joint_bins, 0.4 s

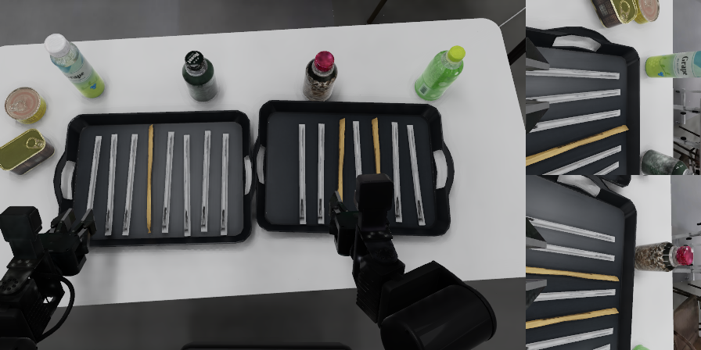R joints 2 -5 9 -122 -25 70 -25, 458 -146 119, 70 5 -71, 6 -100 -1, 31. L joints 16 21 11 -117 26 52 0, 429 352 87, 74 -3 -67, -1 -100 3, 31. Camera 300 3 869, 26 1 -96, 0 -100 -1

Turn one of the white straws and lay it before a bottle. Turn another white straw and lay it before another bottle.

95 142 128 167 76 154 68 72 90 136 124 139 139 194 135 72
